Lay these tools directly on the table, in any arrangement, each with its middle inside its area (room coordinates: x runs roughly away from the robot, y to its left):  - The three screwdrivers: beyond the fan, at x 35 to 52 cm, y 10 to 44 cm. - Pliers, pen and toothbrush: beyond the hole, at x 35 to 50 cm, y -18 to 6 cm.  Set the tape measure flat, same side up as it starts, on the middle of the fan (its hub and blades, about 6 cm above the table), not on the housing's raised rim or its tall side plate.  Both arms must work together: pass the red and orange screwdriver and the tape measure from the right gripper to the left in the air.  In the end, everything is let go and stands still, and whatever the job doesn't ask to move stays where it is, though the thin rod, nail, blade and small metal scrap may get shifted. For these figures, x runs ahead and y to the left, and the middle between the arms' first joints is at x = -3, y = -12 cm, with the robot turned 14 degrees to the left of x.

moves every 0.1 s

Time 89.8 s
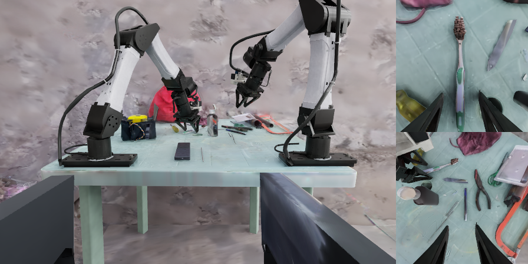C512 R547525500469585542581501558043 L494554515527589536583498444059

L493407488509500493500
L493405489511500492500
L493419488510500493500
L497447494508500494500
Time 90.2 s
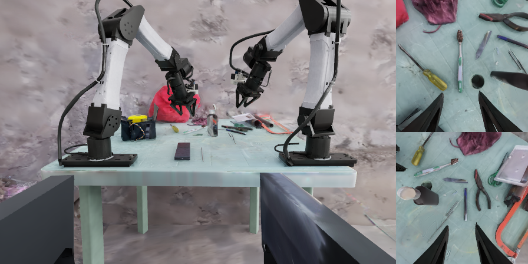C512 R547525500469585542581501558043 L491535509528588538583498444059

L501464500507500495500
L503471504507500495500
L503472504507500495500
L503472504507500495500
L503472504507500495500
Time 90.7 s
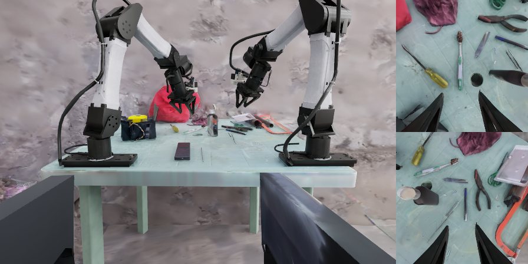C512 R547525500469585542581501558043 L490532509528588539583498444059

L503474504507500495500
L503480503505500496500
L502490502503500498500
L501497501
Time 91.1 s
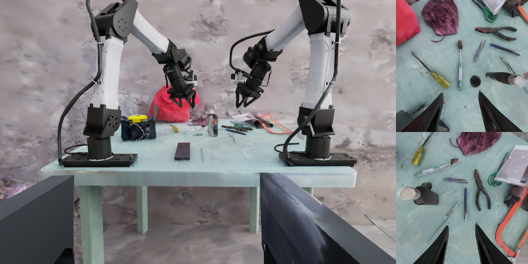C512 R547525500469585542581501558043 L491527509531584544583498444059

hold
hold
hold
hold
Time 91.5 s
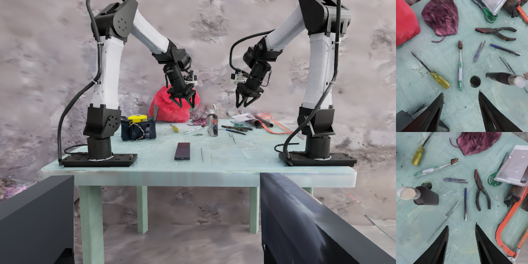C512 R547525500469585542581501558043 L491526509531584544583498444059

hold
hold
hold
hold
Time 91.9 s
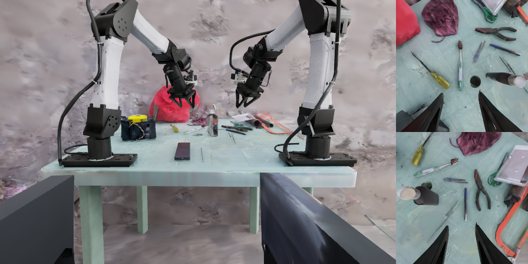C512 R547525500469585542581501558043 L491526509531584544583498444059

hold
hold
hold
hold
